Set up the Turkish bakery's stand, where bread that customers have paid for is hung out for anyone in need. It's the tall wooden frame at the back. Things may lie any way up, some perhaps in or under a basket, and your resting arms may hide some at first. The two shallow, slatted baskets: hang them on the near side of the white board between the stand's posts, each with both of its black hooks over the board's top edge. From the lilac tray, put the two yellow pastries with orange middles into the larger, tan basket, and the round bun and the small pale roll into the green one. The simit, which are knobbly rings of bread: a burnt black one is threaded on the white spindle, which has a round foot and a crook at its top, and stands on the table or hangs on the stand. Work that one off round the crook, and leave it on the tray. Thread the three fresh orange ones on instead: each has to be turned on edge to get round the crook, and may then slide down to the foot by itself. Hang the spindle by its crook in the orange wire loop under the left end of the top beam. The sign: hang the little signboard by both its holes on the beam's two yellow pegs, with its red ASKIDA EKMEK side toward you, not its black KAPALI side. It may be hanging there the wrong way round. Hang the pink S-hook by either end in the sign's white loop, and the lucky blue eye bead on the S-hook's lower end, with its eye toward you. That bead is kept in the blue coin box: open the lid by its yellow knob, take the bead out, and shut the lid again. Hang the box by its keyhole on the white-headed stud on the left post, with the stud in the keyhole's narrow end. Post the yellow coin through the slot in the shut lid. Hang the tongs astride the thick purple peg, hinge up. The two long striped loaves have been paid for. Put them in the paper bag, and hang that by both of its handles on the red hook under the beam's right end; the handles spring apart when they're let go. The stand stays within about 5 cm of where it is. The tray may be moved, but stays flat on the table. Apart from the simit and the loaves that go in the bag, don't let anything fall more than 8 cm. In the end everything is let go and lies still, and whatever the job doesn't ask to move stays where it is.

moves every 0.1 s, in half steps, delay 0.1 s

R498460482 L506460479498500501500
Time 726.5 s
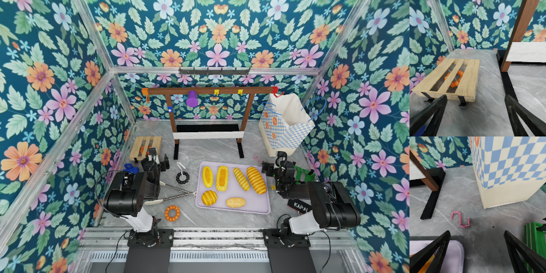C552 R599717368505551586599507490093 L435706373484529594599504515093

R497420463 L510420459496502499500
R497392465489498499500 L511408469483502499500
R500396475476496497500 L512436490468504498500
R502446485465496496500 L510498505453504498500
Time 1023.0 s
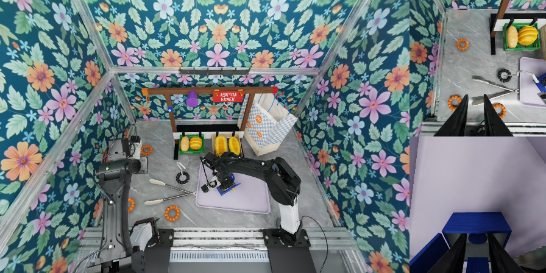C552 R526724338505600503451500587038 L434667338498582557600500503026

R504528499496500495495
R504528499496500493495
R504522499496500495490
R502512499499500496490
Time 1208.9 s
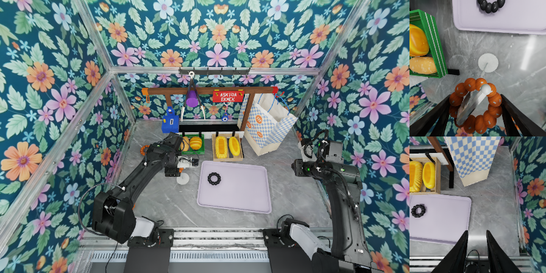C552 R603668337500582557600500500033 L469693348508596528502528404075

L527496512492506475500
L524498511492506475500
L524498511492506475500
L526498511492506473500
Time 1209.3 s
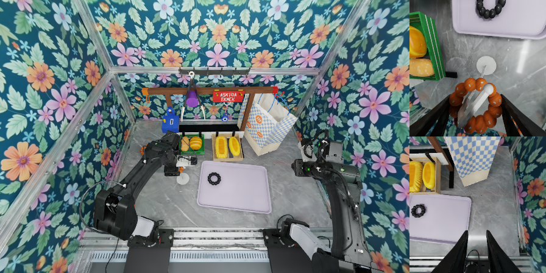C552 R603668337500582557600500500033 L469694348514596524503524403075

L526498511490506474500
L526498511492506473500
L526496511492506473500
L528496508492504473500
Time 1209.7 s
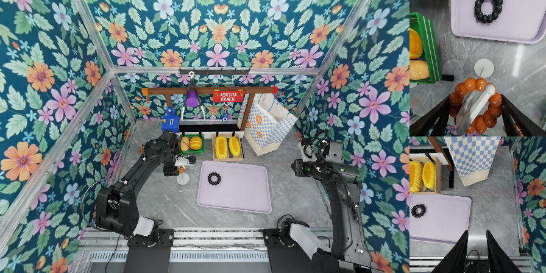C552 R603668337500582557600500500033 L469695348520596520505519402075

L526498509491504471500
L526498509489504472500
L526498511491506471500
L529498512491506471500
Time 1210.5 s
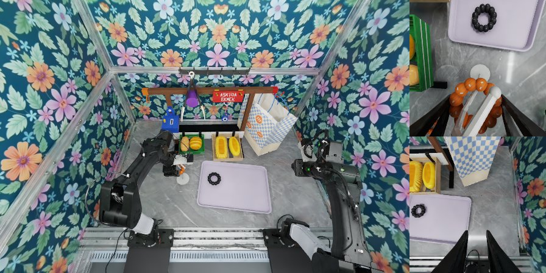C552 R603668337500582557600500500033 L470697348533594512507510401075

L521508508497504482500
L520516504493504483500
L517518501493502485500
L518514503493502485500
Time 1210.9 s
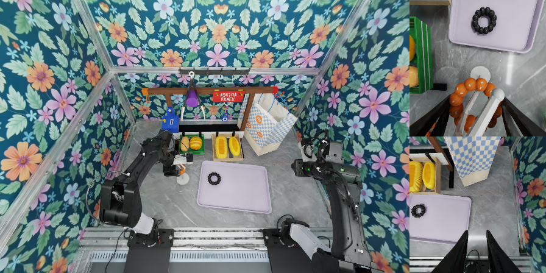C552 R603668337500582557600500500033 L470698348535593510508508401075

L518508505496502487500
L519502507498502486500
L519502507498502486500
L519502507498502486500
L519502507498502486500
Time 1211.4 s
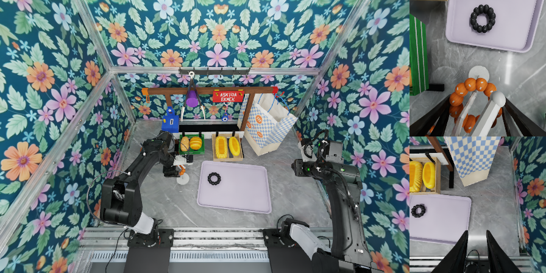C552 R603668337500582557600500500033 L470700348535593509508507401075

L516502505498502486500
L512498505499502490500
L509498501500502494500
L506498500
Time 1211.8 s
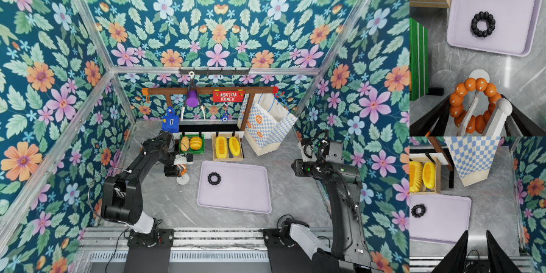C552 R603668337500582557600500500033 L472700349539592508508506400075

hold
hold
hold
hold
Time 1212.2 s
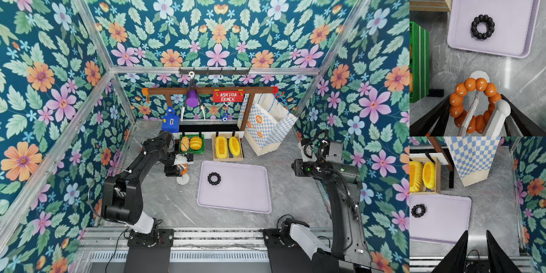C552 R603668337500582557600500500033 L473700349541591508507506400075

L500500500500500500515
L498500501500500500515
L498500501500500500510
hold
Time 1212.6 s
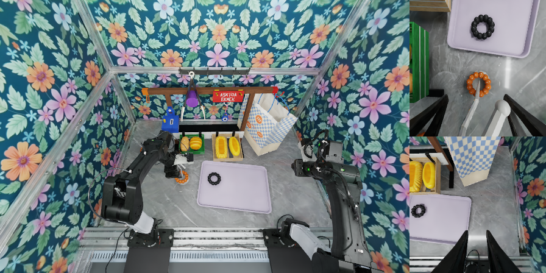C552 R603668337500582557600500500033 L473700349541591508507506400089

hold
hold
L487472498
L475446493
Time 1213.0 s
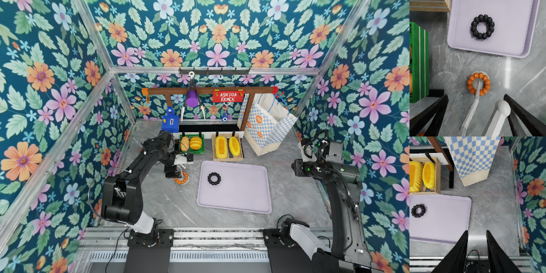C552 R603668337500582557600500500033 L472700349541591508507506400089

L464420492
L462408487
L474434479
L488462474
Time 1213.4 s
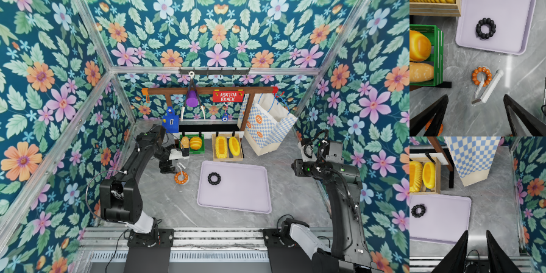C552 R603668337500582557600500500033 L467690351541591510508507401089

L496484474
L498486482
L498484488
L498484494
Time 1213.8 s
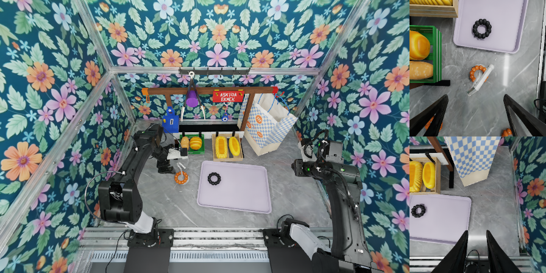C552 R603668337500582557600500500033 L467688348541591507507505400089

L499486498
L501492502
hold
hold
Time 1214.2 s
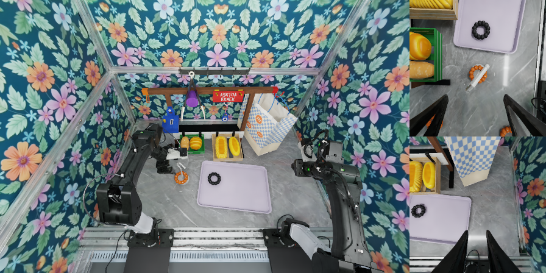C552 R603668337500582557600500500033 L466686347541591508507505400089

hold
L479510488502484499500
L461520475501468497500
L444530461499454498500
L441532460499450496500
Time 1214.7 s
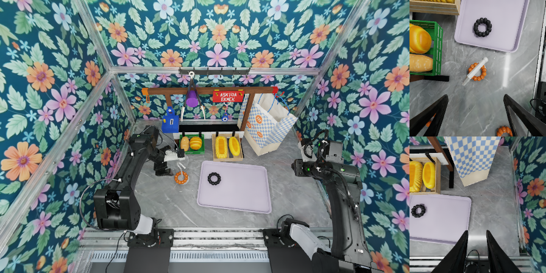C552 R603668337500582557600500500033 L462687345541591512515506401089

L442536464499448496500
L443540466499448496500
L443540466499448496500
L442538468501448496500
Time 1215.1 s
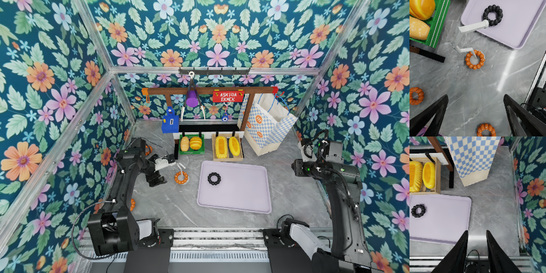C552 R603668337500582557600500500033 L452691337537590523540506409089

L441538466500448494500
L441538466500448494500
L442538464498448494500
L442540464498450494500
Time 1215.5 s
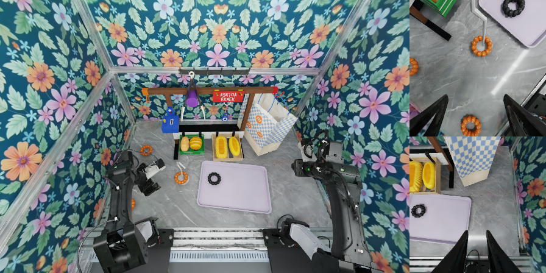C552 R603668337500582557600500500033 L442695330531589534565507424089

L442540464498450494500
L442540462498452494500
L444540461500452494500
L444540461500452494500
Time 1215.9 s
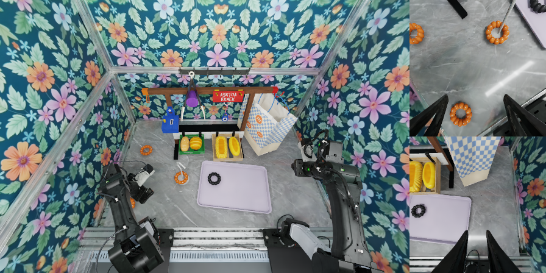C552 R603668337500582557600500500033 L432700323521588541584505445089

L443540459500454494500
L444540461500456494500
L443540459501458496500
L446540461501460496500
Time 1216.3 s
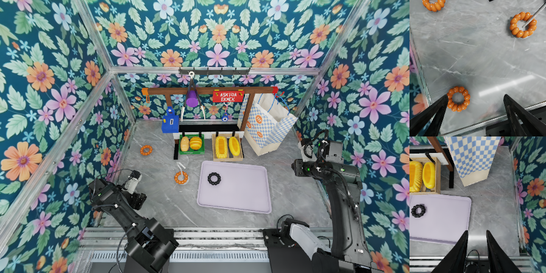C552 R603668337500582557600500500033 L422704316511588546596503473089

L464530473501474497500
L468528479501478497500
L468528479501478497500
L465532475501476496500
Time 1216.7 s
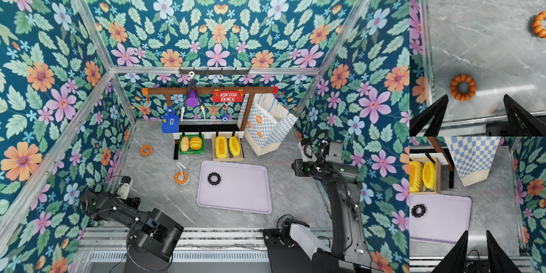C552 R603668337500582557600500500033 L414707311502587549600503491089

L478528484501484496500
L484526488501488497500
L486524488501488497500
L483524486501486497500
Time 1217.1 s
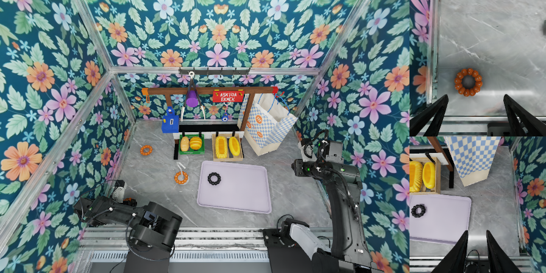C552 R603668337500582557600500500033 L410709308498587549600501502089

L486522488501488496500
L489522491501490496500
L489522491501490496500
L491524490501490496500
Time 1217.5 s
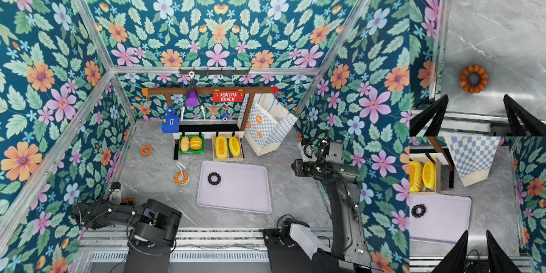C552 R603668337500582557600500500033 L407710306494587549600502509089

L493522492498490494500
L498520494499494496500
L501518497499496496500
L503518497498496494500
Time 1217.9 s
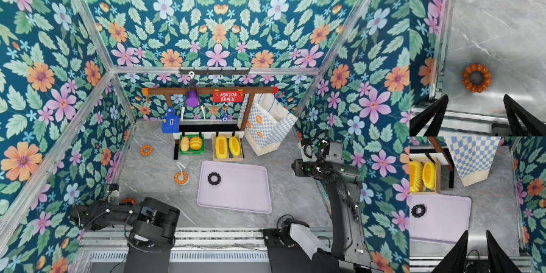C552 R603668337500582557600500500033 L405711305493587549599502512089

L503518497498496494500
L503518497498496494500
L503514497
L501508497
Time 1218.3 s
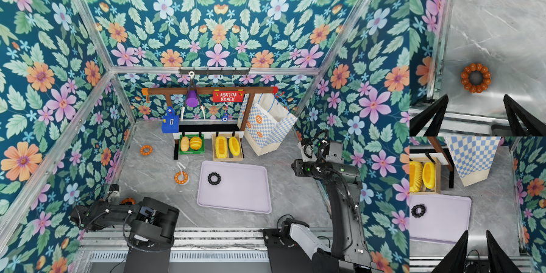C552 R603668337500582557600500500033 L406712305494587549599500513089

L499504498
L499504498
hold
hold
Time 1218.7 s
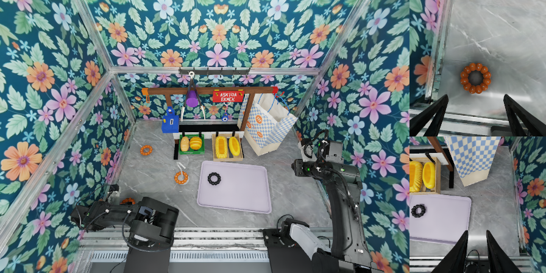C552 R603668337500582557600500500033 L406713305494587549599499514089

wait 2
L497524509
L494542521
L493548523
L484534522
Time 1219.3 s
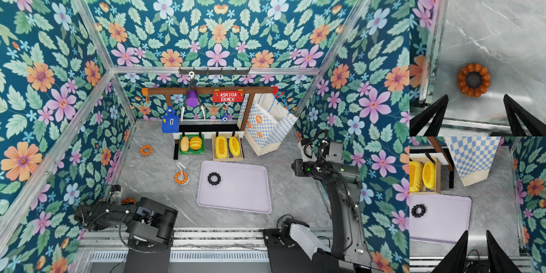C552 R603668337500582557600500500033 L407717306496587549599497513089

L478522517500498508500
L478514515502498508500
L483514514502498506500
L487512512
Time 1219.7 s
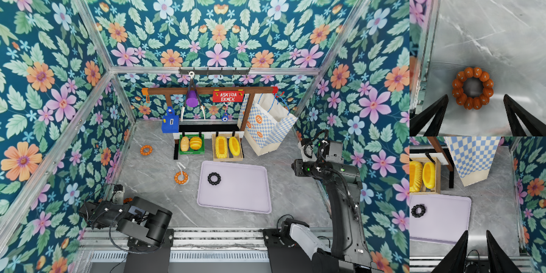C552 R603668337500582557600500500033 L406722308496587549599497514089

L489510512
L491510511
L490512509
L493514511
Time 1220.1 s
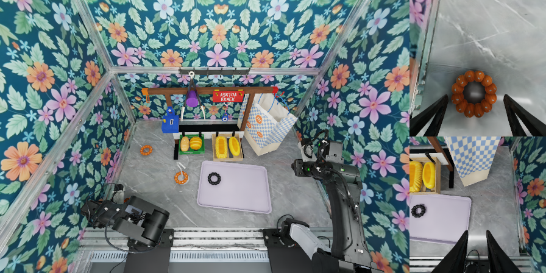C552 R603668337500582557600500500033 L405724310495587549599497514089

L491514511
L491512511
L490512509
L490506507
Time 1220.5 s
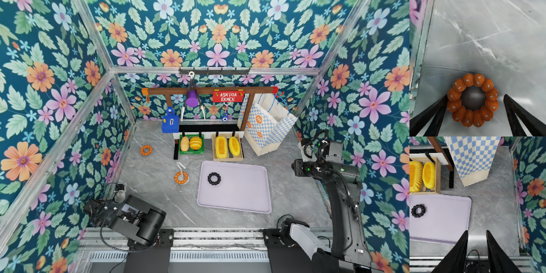C552 R603668337500582557600500500033 L405727311496587549599497514089

L491502505
L493500504499502504495
L495500504499502504495
L495500504499502503492
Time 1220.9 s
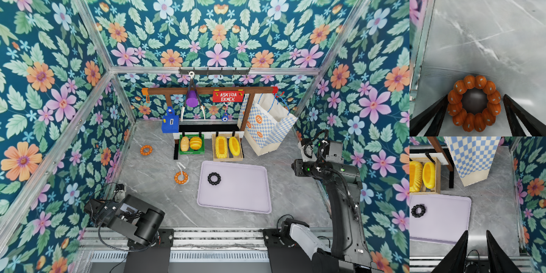C552 R603668337500582557600500500033 L405727312495587549599498515087

L496500501499500503492
L496498501499500503492
L496498501499500503492
L498498501501500502492
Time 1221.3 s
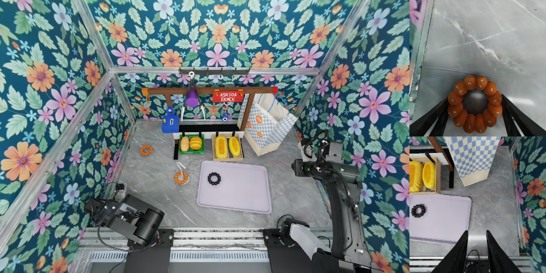C552 R603668337500582557600500500033 L405728312494587548599498514076

L498498501501500502492
L498498501501500502495
L498498501501500502495
L498498501501500502506
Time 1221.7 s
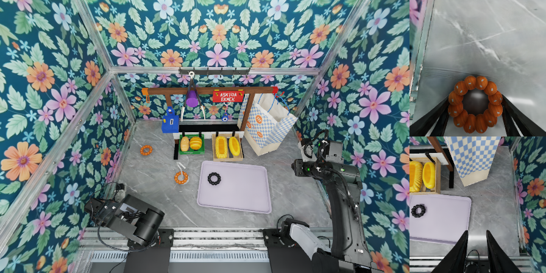C552 R603668337500582557600500500033 L404728312494587548599499514075

hold
hold
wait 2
L503460503500502500500
L508420504500504500500
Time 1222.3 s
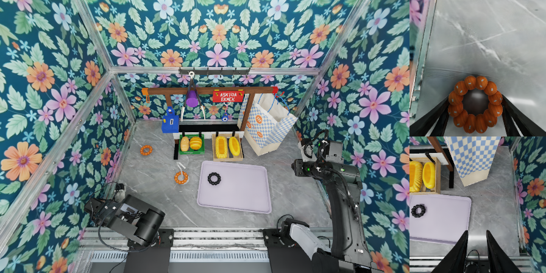C552 R603668337500582557600500500033 L404727312493587548599500514075

L527396521503518503500
L553396534503530503500
L586420540501542497500
L597432541501544496500
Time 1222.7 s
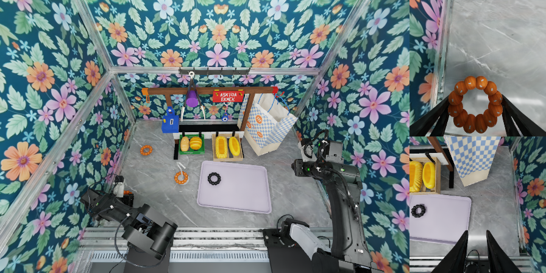C552 R603668337500582557600500500033 L407712317492585552600507504075

L592434540503544501500
L588432539505542509500
L580436534505534515500
L572442528506528519500
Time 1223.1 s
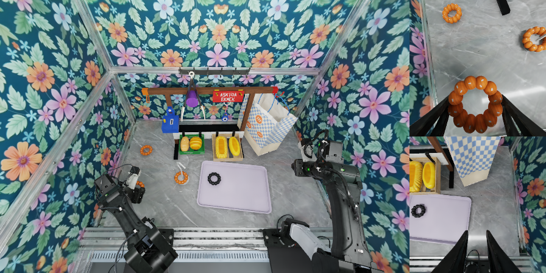C552 R603668337500582557600500500033 L423702325504583555596512475075

L547456517503514518500
L543460516507510523500
L543456518510508531500
L531462518510504524500
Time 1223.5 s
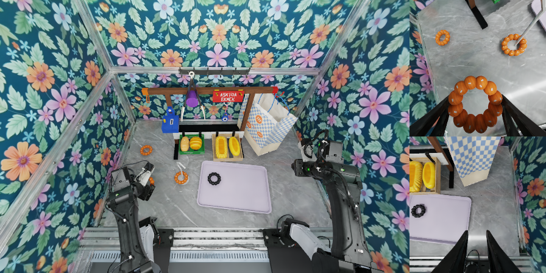C552 R603668337500582557600500500033 L435696328505582558588523459075

L527454521513500529500
L527450525519498534500
L524450524519500528500
L522444529524496530500
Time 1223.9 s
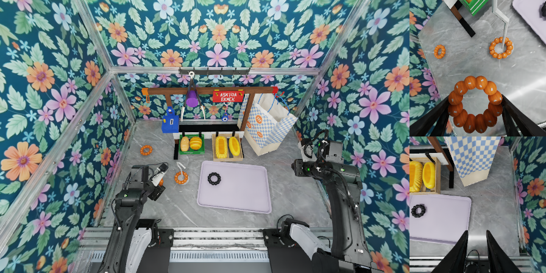C552 R603668337500582557600500500033 L447693328503581559577535447075

L519440534527492533500
L523444533524498528500
L525444534526496530500
L527440538529494533500
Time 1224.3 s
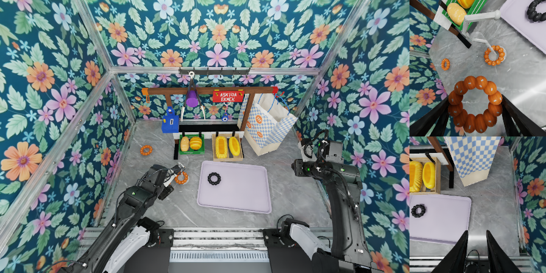C552 R603668337500582557600500500033 L454689330497577564567549444075

L527444531525498526500
L529440533525498528500
L530438535529498531500
L530444528524500524500
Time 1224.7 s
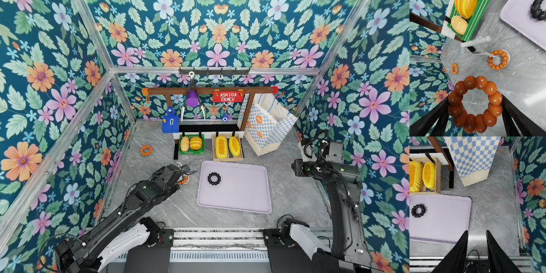C552 R603668337500582557600500500033 L462686333491572569554562443075

L534442529525502526500
L537442532527504531500
L533444525524504524500
L540442527525506528500
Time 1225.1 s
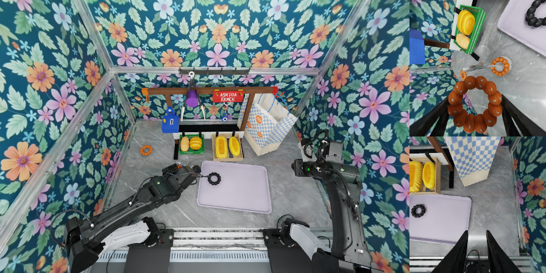C552 R603668337500582557600500500033 L471682335488566574539572443075

L543440530527508533500
L536444527524508528500
L539446525525510532500
L542442527525512534500
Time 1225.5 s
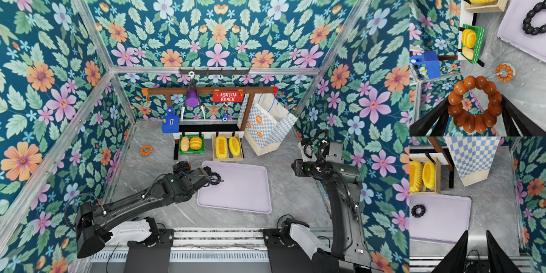C552 R603668337500582557600500500033 L479678337486559580525580445075

L553448529522514543500
L551458530518514549500
L529478526510508551500
L511492522504504553500
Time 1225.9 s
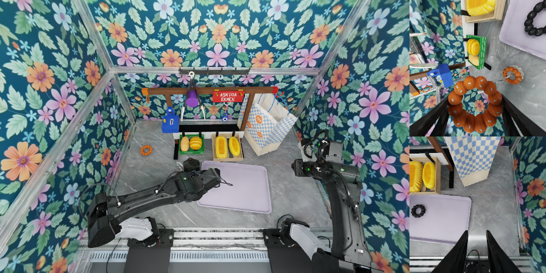C552 R603668337500582557600500500033 L488675340484552584504585447075

L490510514497498556500
L476522510493496557500
L469526508490494554500
L468522506490494547500
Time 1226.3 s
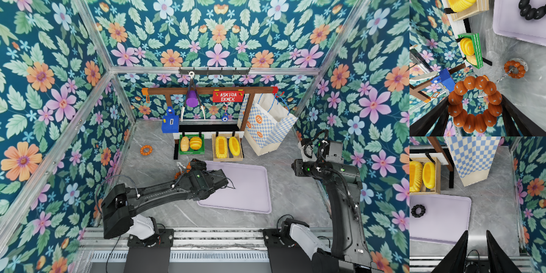C552 R603668337500582557600500500033 L490681341473552581484580442075

L471514507492494542500
L475500508497494530500
L478496509500494527500
L482494510501496523500
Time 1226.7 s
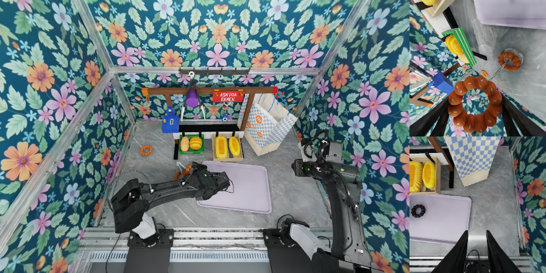C552 R603668337500582557600500500033 L487687340464553576472572436075

L482498510501496523500
L480498510501496523500
L482498508500496525500
L482500508500496525500
